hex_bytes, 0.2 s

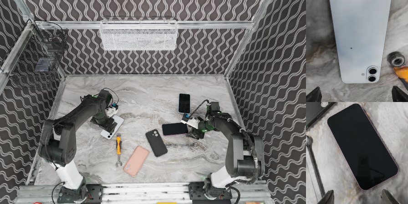R 217 882 401, -52 84 17, 36 3 93, 59. L -237 875 412, 0 100 -1, 87 0 -49, 89. Camera 935, 2 83 55, 100 -2 0

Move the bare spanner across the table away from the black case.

7E37667F087A83D7016228008008008008008000D1
